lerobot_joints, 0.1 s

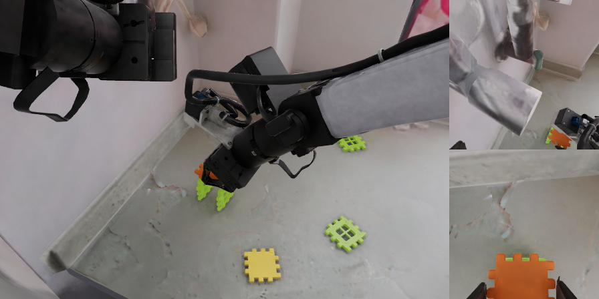R joints 40 99 57 -11 -12 -16, 306 77 84, 32 55 -77, 87 -50 0, 54. L joints -24 53 65 -48 -19 -12, 274 170 314, 84 -1 -55, -2 -100 -1, 92. Camera -67 40 494, 71 4 -70, 4 -100 -2
{"right_j1.pos": 39.9, "right_j2.pos": 99.1, "right_j3.pos": 57.5, "right_j4.pos": -10.7, "right_j5.pos": -11.9, "right_j6.pos": -15.6, "right_grip.pos": 59, "left_j1.pos": -24.2, "left_j2.pos": 52.8, "left_j3.pos": 64.8, "left_j4.pos": -47.9, "left_j5.pos": -18.8, "left_j6.pos": -11.9, "left_grip.pos": 100}

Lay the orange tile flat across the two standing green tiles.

{"right_j1.pos": 40.0, "right_j2.pos": 100.6, "right_j3.pos": 56.8, "right_j4.pos": -9.8, "right_j5.pos": -11.8, "right_j6.pos": -15.6, "right_grip.pos": 53, "left_j1.pos": -24.2, "left_j2.pos": 52.8, "left_j3.pos": 64.8, "left_j4.pos": -47.9, "left_j5.pos": -18.8, "left_j6.pos": -11.9, "left_grip.pos": 100}
